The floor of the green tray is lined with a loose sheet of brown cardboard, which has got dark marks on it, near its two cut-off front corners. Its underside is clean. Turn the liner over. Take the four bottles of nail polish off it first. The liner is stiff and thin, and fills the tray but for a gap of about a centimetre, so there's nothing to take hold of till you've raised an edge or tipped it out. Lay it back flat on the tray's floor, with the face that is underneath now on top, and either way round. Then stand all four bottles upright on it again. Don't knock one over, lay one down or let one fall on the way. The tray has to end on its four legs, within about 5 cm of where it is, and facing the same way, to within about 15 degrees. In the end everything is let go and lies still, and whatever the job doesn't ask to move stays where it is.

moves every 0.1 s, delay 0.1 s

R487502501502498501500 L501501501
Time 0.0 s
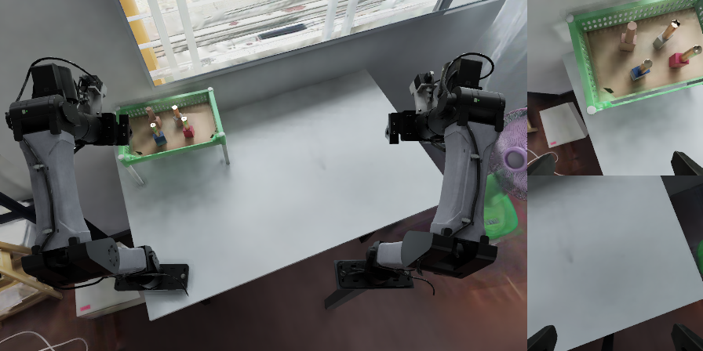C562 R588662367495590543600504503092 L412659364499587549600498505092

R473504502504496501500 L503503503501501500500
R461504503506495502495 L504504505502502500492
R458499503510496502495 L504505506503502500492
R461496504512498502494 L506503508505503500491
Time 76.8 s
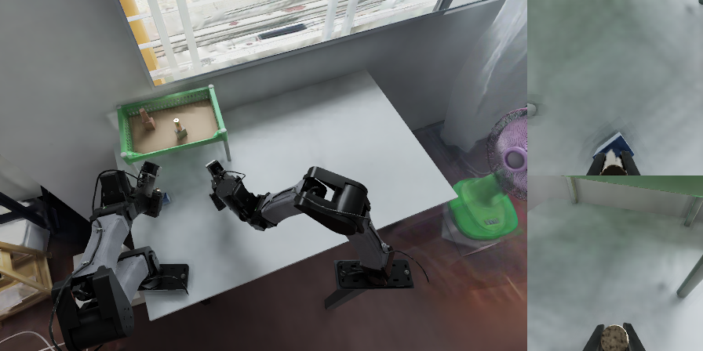C562 R462721367443545568577500564015 L424723353520577560596498470014

R501432500 L500436501
R497419502 L500434500
R494419504 L501440497496500498490
R491431506 L500445499495500498490
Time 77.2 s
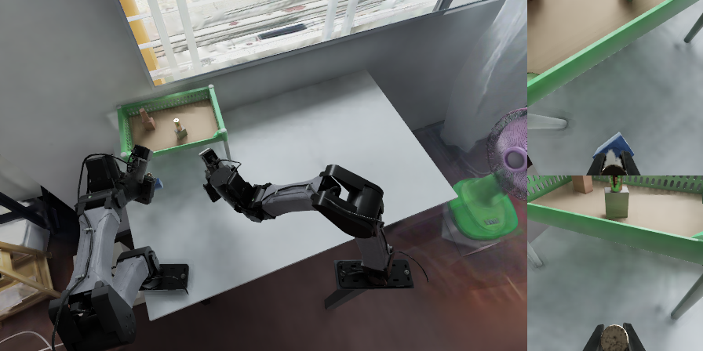C562 R458704368441543568576502565015 L423703357518574565596502471014

R490443507499501495490 L498448502494500497490
R489448508498501494490 L497451506493501497490
R488451509498501494490 L497450508494501497490
R495474506498501493490 L499465502495501498490
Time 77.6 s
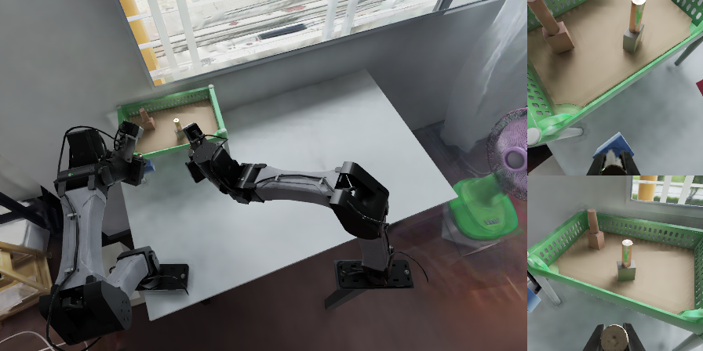C562 R451680372439538569576504565015 L422686362519575564596501471014

R502503502497501490490 L502481494496501498490
R508525498496500488490 L503496488496501498490
R508524498496500489490 L503499489496501498490
R507514498497500493490 L502497492
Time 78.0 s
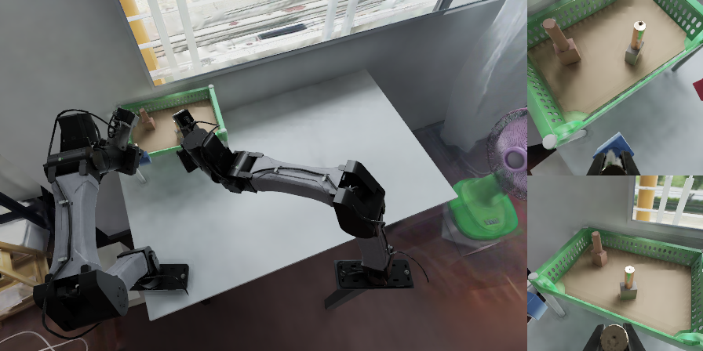C562 R449675374440540569576502565015 L422680363519576562596500471014

R506507499498501495490 L502496493
R505504499499501497490 L501494495
R503500499 L501494498
R502498500 L502494500
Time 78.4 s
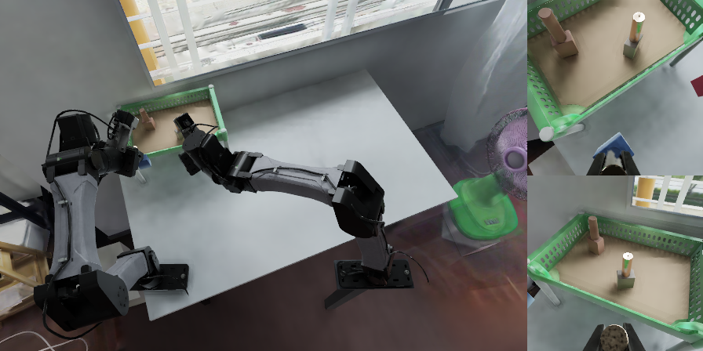C562 R450678373442545568576500565015 L421680361519577560596499471014

R501496500 L502497500
R501496500 L502498500
R501495501
R501495501
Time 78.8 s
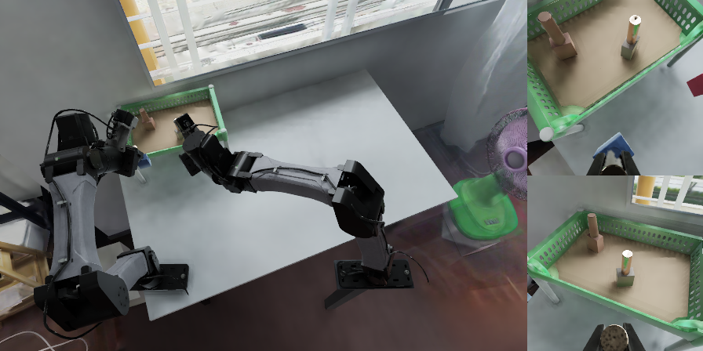C562 R450679373443546568576499565015 L422679361521577560595498470014

R501495501
R501495501
R501496501
R500496500
R505493509501506501490 L514497505501498500490
R510490517501511501490 L528494510501495500490
R511489519500513501490 L530493511501493501490
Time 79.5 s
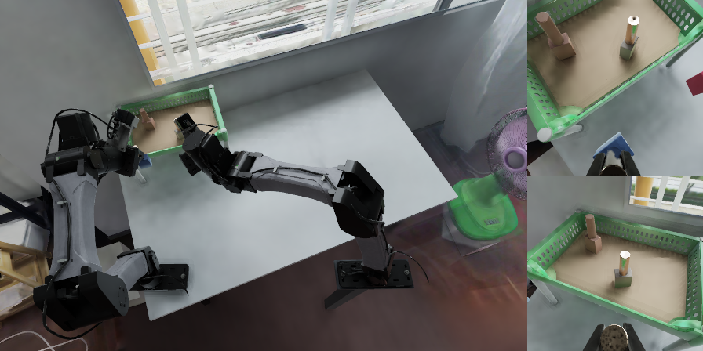C562 R451678374444545570578499563015 L424679361522578559595497469014

R511495530499514501490 L516491521503483501490
R512505539498515499490 L500490531503473502490
R509515534498512497490 L493491531504474502490
R504523532497508495490 L482495537504475502490
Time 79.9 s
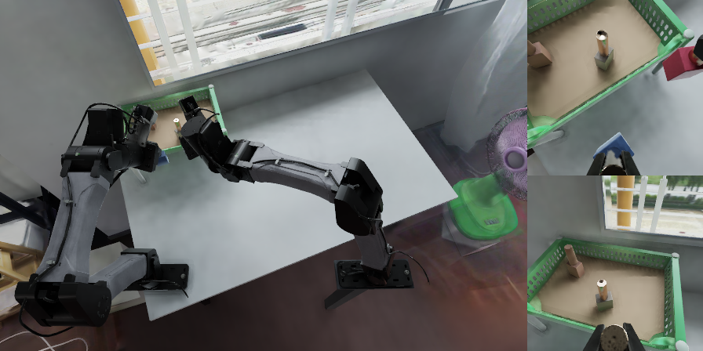C562 R454669383451540577585502553015 L435678364519579559597496474014

R497525527497504495490 L469498540504475502490
R493521523497502496490 L468497539504478503490
R491520526497500497490 L468497544504483503490
R488521527497498496490 L470498546505487503490
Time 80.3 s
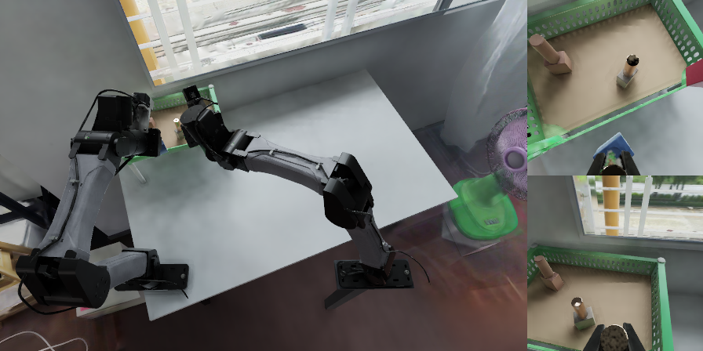C562 R455671392457541580588501547015 L431678373509580560600496491014

R488520519497497497490 L476497538505490503490
R486528518497496496490 L481503538505493503490
R484534517497495495490 L484506539505495502490
R483542513497494495490 L485517537505496502490
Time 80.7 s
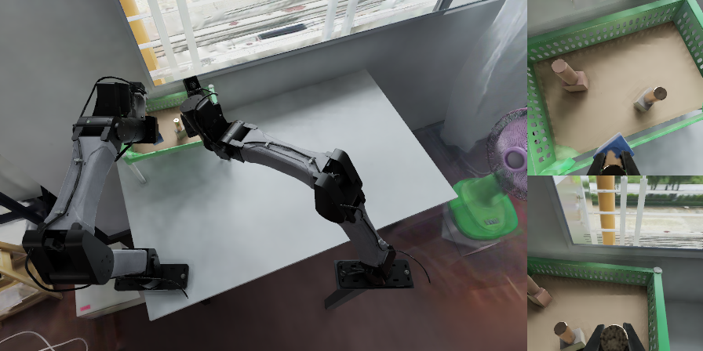C562 R453672399458540581589502545015 L427680383505580560600496497014

R487551508497494495490 L487528531504496503490
R490549502497495496490 L491529520504497503490
R490546499498495498490 L493531512503497502490
R490540499498496499490 L493526509502497502490
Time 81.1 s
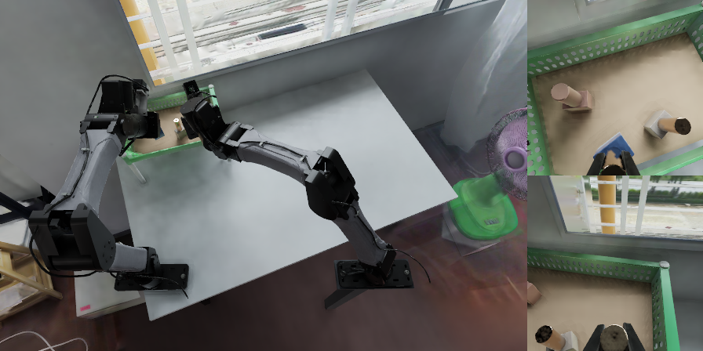C562 R452680402459543580589500546015 L425685390504578562600496498014

R491535499499496499490 L493520509502497502490
R491530499499496499490 L493515509502497502490
R492527499499496499490 L493514508502497502490
R492526499498496498490 L493515506501497502490
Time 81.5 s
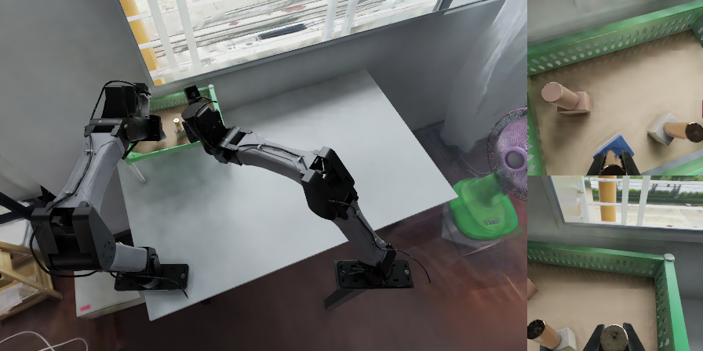C562 R452684402458543580589501546015 L425688391504577564600497498014

R493526498498496498490 L493516504500497502490
R493527498498496498490 L494515504500497502490
R493527498498496498490 L494514504499497502490
R493527498498496497528 L494513504499497502529
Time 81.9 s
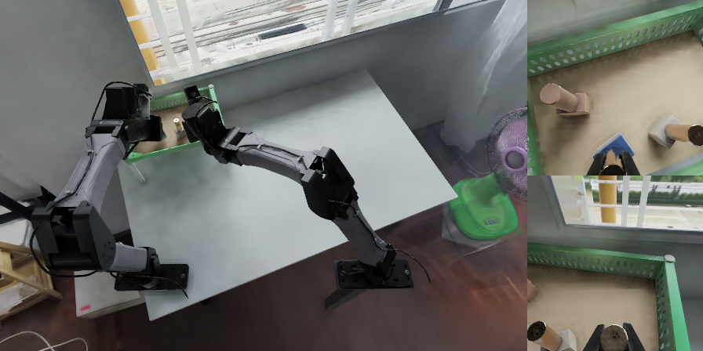C562 R451684403458542580589501546015 L425689391504577564600497498014

R494524498498496497528 L494513504499497502529
R496517498498497498522 L494513504499497502523
R498509499 L494513502499497502500
R500503500 L495511500498498502500
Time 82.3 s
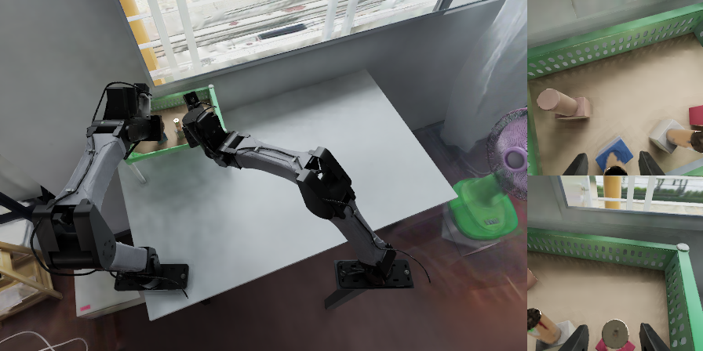C562 R450690402456544578587500549042 L425690392504576564600497498041

L496505499
R504479494501500501500 L497485496501498501500
R506457488502500503500 L498469492502499501500
R510445484502500503500 L499457489
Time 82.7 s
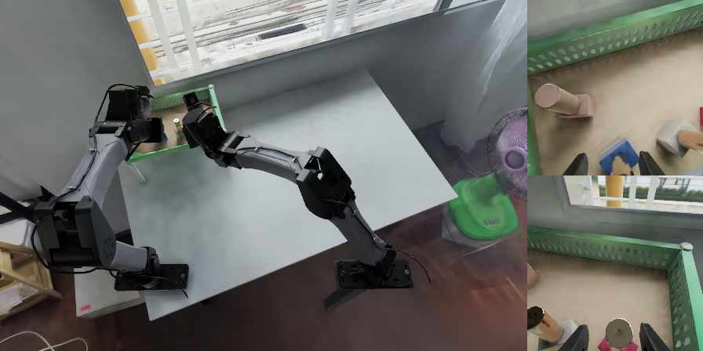C562 R449690402455544578587501550042 L424692392501577563600498500041

R513434481502500503500 L499446486
R518423479502500504500 L498442479
R515432481502501504500 L498458478
R516432480502501504500 L497462473498499499500
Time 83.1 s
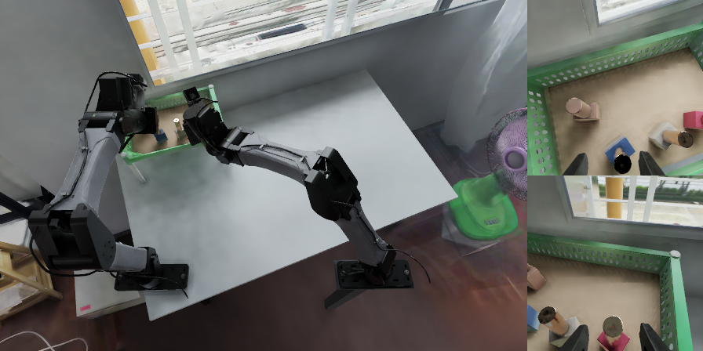C562 R452682400455544577587501550042 L423679392501575567600499501041

R519438479502501503500 L497465469497500499500
R524440477 L496458466
R523446480501502501500 L499461468
R520455484 L502469471
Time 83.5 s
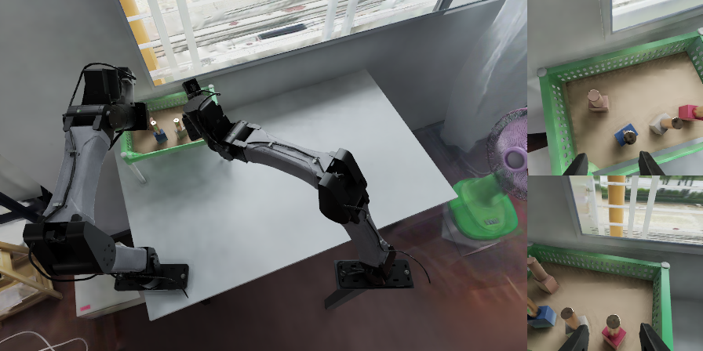C562 R454671396453543577586501551042 L420670388498575566600499504041

R517467488500503500500 L505480475497503499500
R515474489500503499500 L505485478497503499500
R514472489500503500500 L505484480497503499500
R514469490501503501500 L505482481498504499500
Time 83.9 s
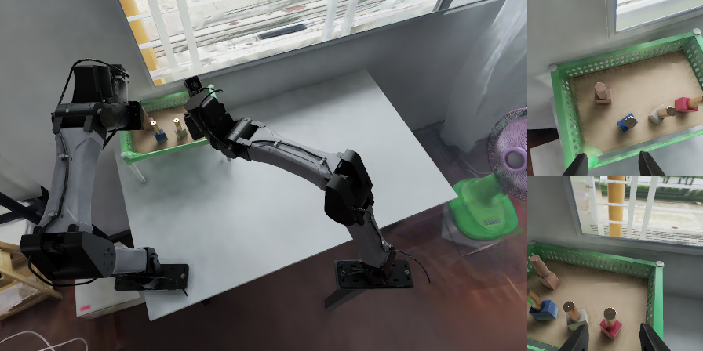C562 R456670394454546576586500551042 L420666384498576565600499504041

R513466490502503501500 L505482483499504499500
R512465490502503502500 L505486485499504499500
R512464491502503503500 L506490486499504499500
R512464492503504504500 L507490487500503498500
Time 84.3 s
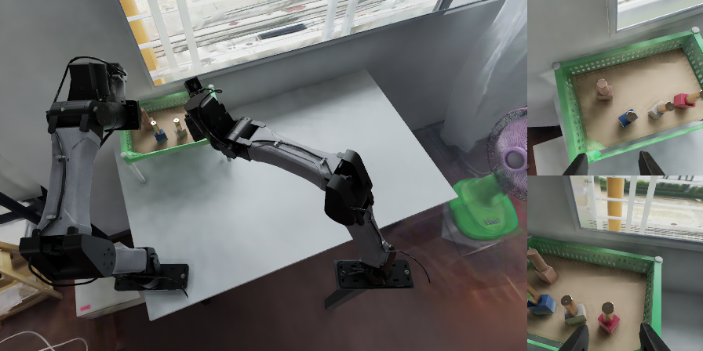C562 R457671394455548576586498552042 L419664382498577564600500504041

R511465492503504504500 L506489488500503498500
R511465492503503504500 L506489489500503498500
R510466493502503504500 L506489490501503499500
R508474496502502504500 L504491492
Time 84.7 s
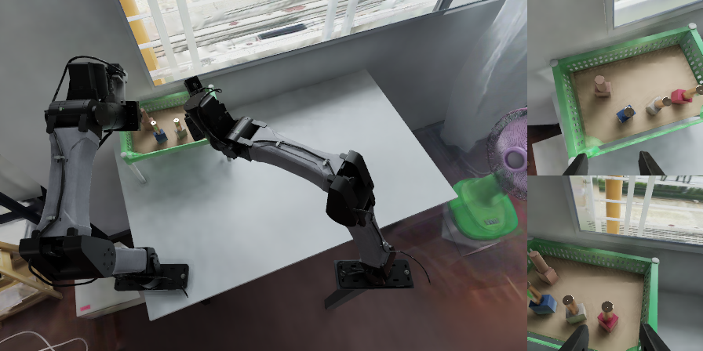C562 R458665392456546577586499550042 L420662380500577563600499502041

R505488499 L502496495
R501504500 L501499499
R498513501498500497500
R497514501498500497500 L500501502
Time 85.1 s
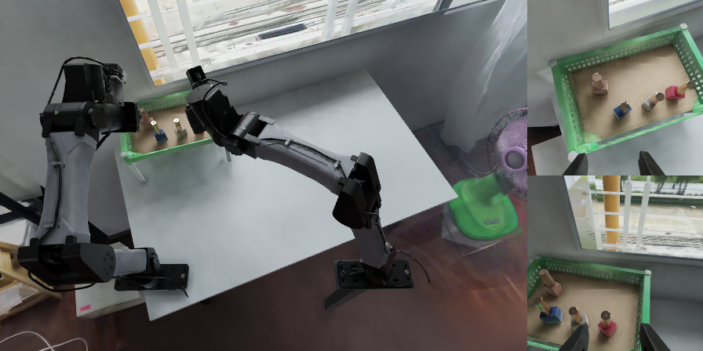C562 R460658391456542579587501549042 L421661379501577564600499500041

R497512501 L499501502
R496510501 L499501502
R496510502 L499501502
R496509502 L499501502
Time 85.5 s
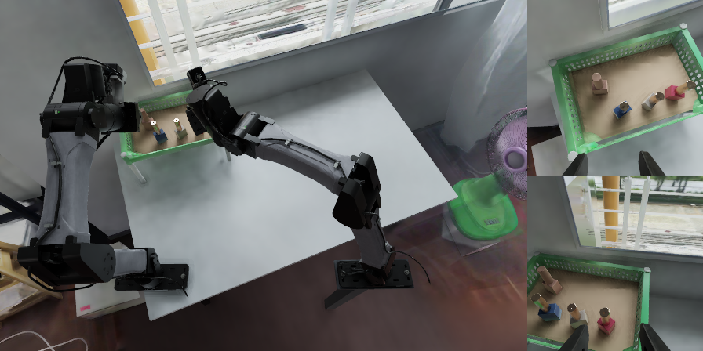C562 R460659391456544579587500549042 L421661379501577564600499500041

R496508501
R497505501
hold
R500498500
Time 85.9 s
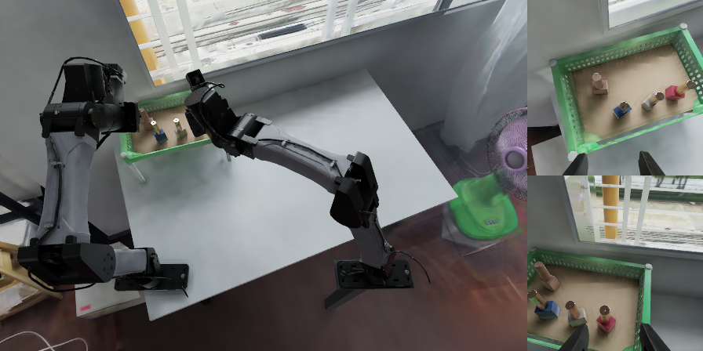C562 R460662391457545578587499549042 L421661379501577564600499500041

R500498500
hold
hold
hold
hold
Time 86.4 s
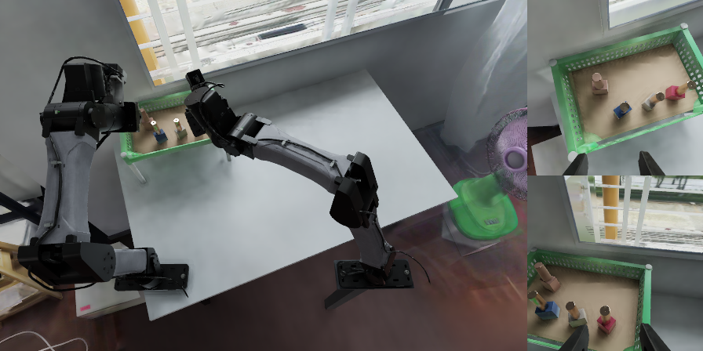C562 R460662392457545578587499549042 L421661379501577564600499501041

hold
hold
hold
hold
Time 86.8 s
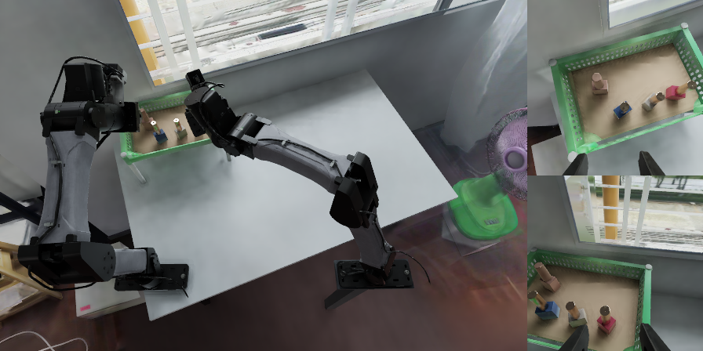C562 R460662392457545578587499549042 L421661379501577564600499501041

hold
hold
hold
hold
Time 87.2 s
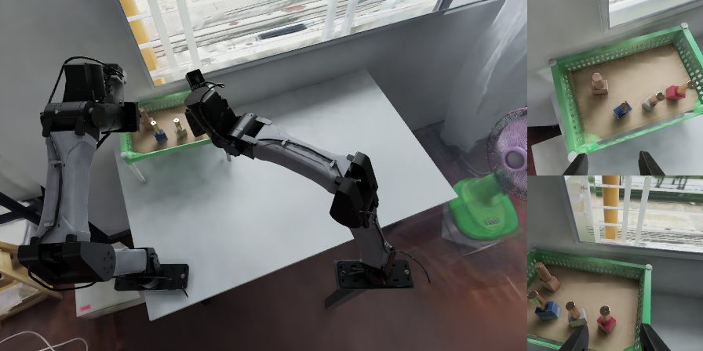C562 R460662392457545578587499549042 L421661379501577564600499501041

done
